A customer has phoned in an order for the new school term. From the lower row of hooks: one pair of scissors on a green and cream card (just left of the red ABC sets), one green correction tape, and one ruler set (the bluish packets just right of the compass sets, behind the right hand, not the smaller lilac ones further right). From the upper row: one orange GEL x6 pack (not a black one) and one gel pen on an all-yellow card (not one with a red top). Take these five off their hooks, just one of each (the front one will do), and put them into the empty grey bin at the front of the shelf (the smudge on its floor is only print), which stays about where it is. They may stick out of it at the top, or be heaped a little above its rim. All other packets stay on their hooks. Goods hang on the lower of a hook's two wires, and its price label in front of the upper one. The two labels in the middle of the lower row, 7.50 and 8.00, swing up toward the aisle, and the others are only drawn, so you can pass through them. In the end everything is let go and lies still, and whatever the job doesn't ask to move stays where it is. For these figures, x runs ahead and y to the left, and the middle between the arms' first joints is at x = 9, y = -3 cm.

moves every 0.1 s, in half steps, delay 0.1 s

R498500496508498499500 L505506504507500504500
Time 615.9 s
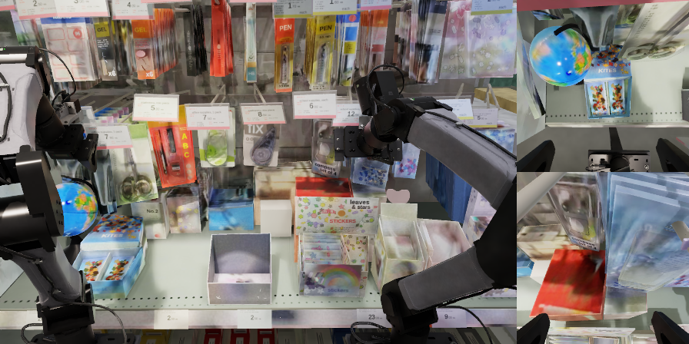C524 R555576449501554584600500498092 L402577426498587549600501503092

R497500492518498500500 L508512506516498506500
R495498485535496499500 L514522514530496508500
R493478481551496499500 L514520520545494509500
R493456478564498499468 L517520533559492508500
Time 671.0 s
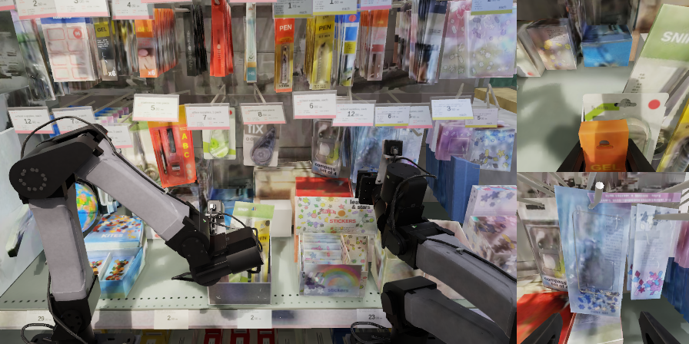C524 R567586445515490598599501485070 L476627429498538593600499502034

L492500501506498505490
L489500501506498505490
L487500502505498507490
L489498501505498507490
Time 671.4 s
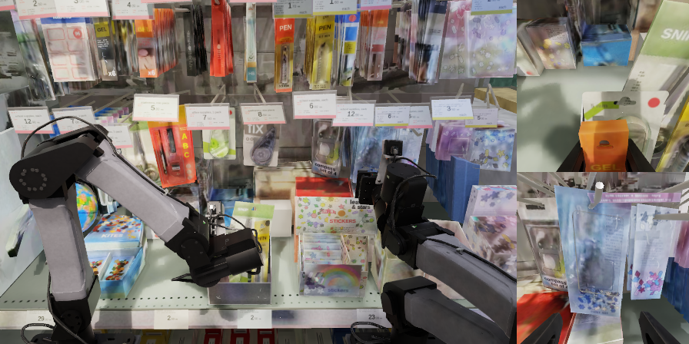C524 R567586445515490598599501485070 L475627429498538593600498502034

L492496501505498504490
L493496502505498504490
L493496502
L493498502
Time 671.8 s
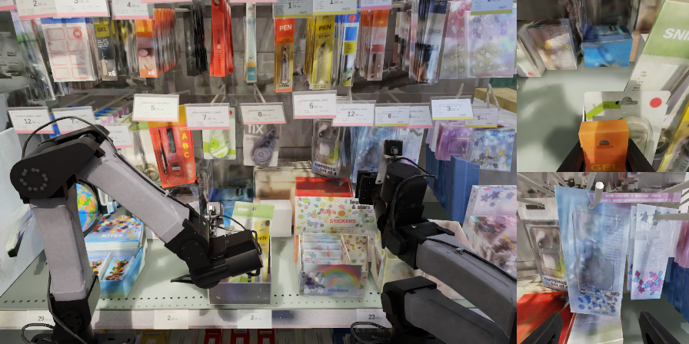C524 R567586445515490598599501485070 L475627429498536593600499503034

L494498500
hold
hold
hold
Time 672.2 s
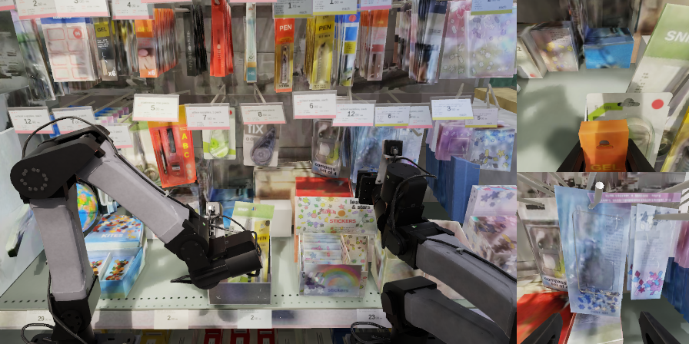C524 R567586445515490598599501485070 L475627430497535593600499503034

L497500500499500502514
L500500500499500502512
L500500500499500502511
hold
hold
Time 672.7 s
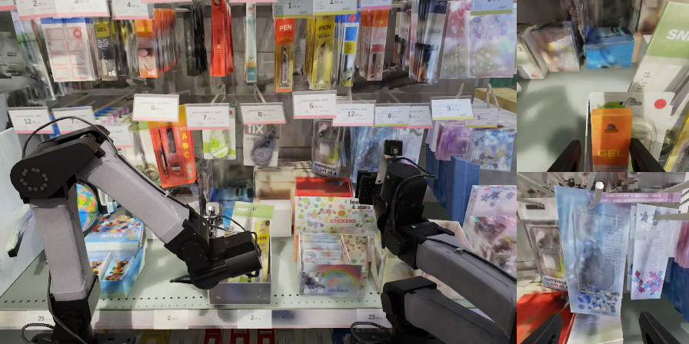C524 R567586445515490598599501485070 L474627430497536593600500503045

hold
L504494493
L504488483
L506474471500504497500
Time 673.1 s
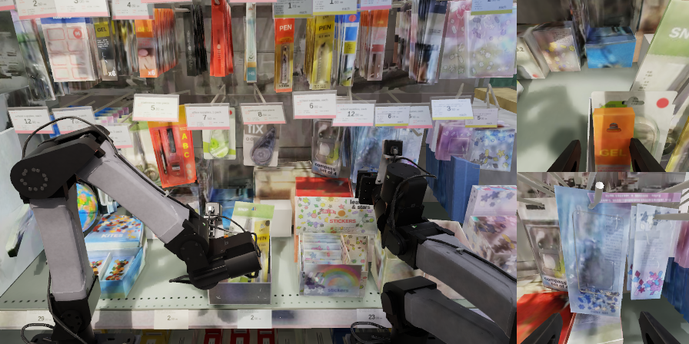C524 R567586445515490598599501485070 L474627429496536593600501503045

L509462465
L501450472501508496500
L493438481504510495500
L485428495505514494500
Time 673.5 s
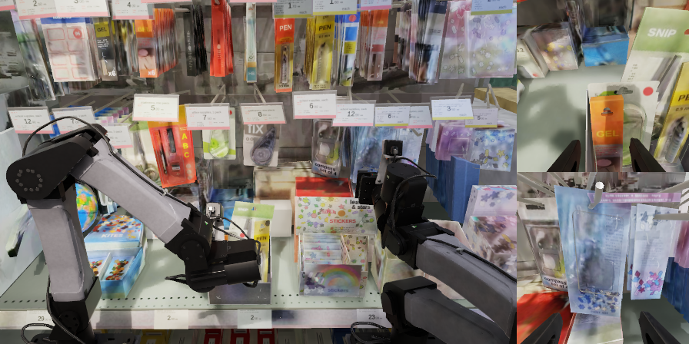C524 R567586445515490598599501485070 L475622424501536593600500499045

L482430506507518498500
L470436517509518505500
L469436527510518503500
R501492514 L451432539510512501500
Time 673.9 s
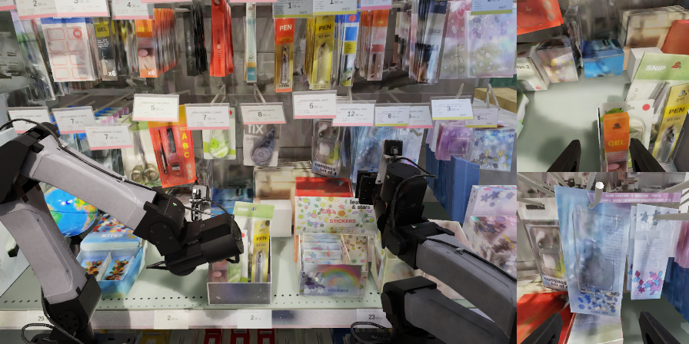C524 R567586445515490598599501485070 L469612425508533594600500492045

R501484524 L435432545507508498500
R502470544 L414438542504506498500
R499448557507496501500 L402446538501506498500
R500428558516496503500 L396456524502506501500
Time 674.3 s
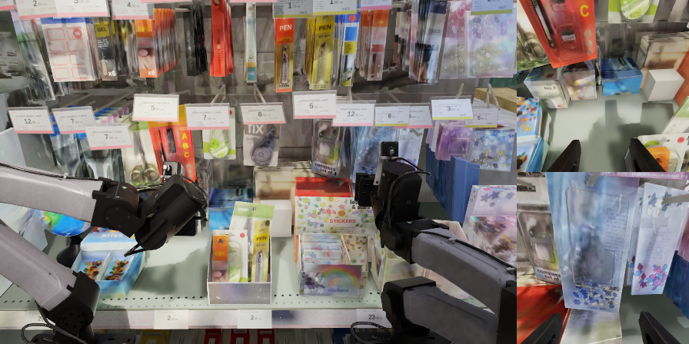C524 R568589449517497598598497483070 L454602432505529596600498496045

R497418556521494503500 L395462513505508504500
R496422544523494504500 L411476500506510508500
R497426537523494504500 L423488492507512514500
R498432527521494503500 L457494489507516514500
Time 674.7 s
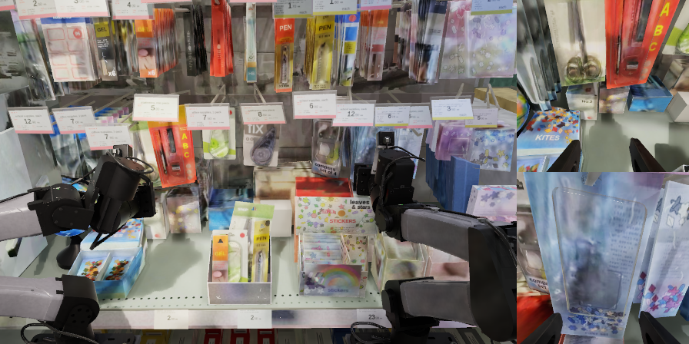C524 R569587458517497599599497483070 L430594434497522597600493504045

R497438521520496504500 L479500490504518514500
R497442513519496503500 L506500492502520510500
R495446509517496504500 L517500496502520504500
R498448506516498503500 L523498498502518501500
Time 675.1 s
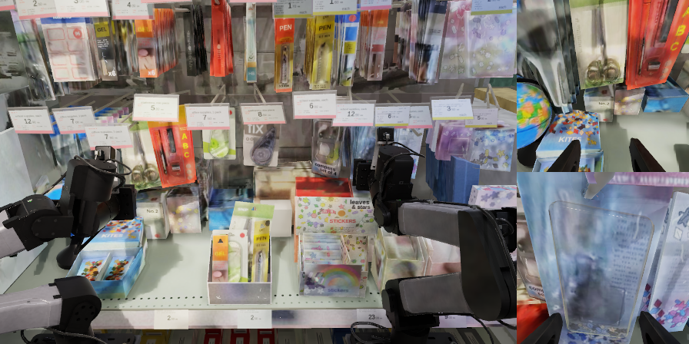C524 R568585460516496599599498484070 L424594433497521598600500503045

R498450506516498503500 L521496500503516497500
R499450504516498503500 L520492501503514497500
R499450504516498503500 L518492500504512495500
R499458504513498503500 L516490500504510495500
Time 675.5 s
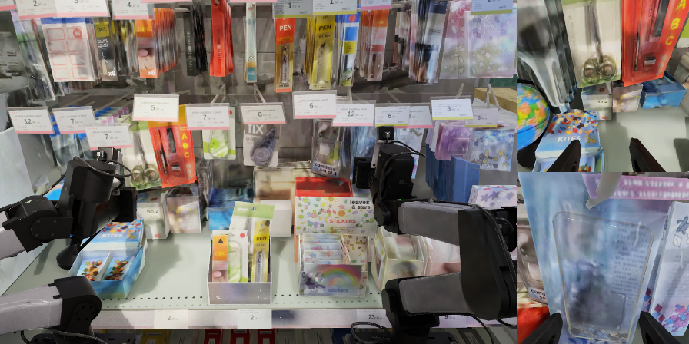C524 R568582460515492599599499485070 L425595433500522597600501500045

R499474504509500502500 L513490500505508494500
R500492503 L512488502505506494500
L507488504505502494500
L503490503
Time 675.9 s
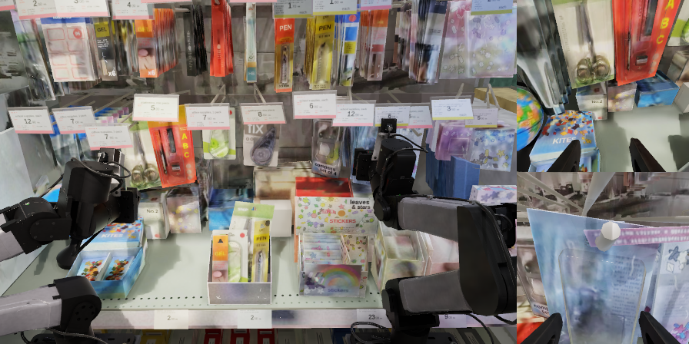C524 R568579461515488598599500485070 L427594433504521598600500496045

L502494501
hold
hold
hold
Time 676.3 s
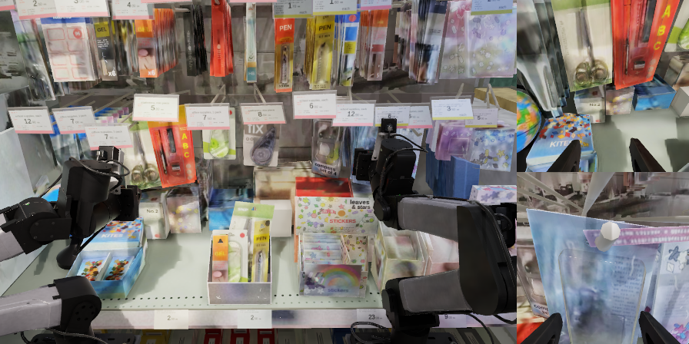C524 R568579461515488598599500485070 L427594433504520598600499496045

L496502502
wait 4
R498504499497500500460
R498504499497500500460
R500504500497500500460
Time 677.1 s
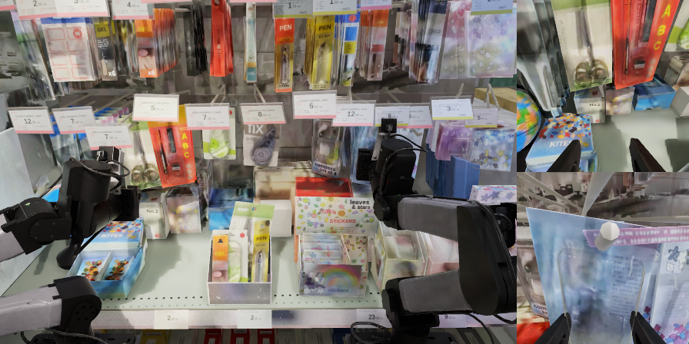C524 R568579461515488598599500485054 L427594433504520598600499496045

R502506501497500500460
R500506503497500500460
R500504494
R499502489
R500502479
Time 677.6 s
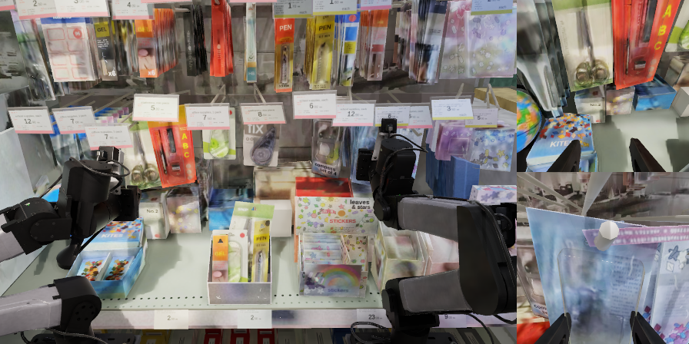C524 R568579461515488598599501485054 L427594433504520598600499496045

R500502469
R503500463
R503502463
R501506464
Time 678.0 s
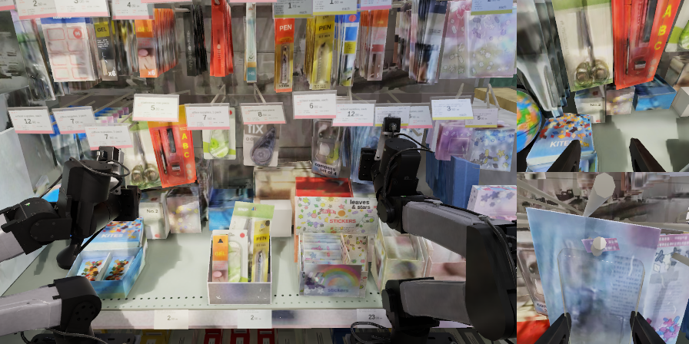C524 R569576456515487598599501485054 L427594433504520598600499496045

R502510467493502499490
R501508464
R503508463
R502508460
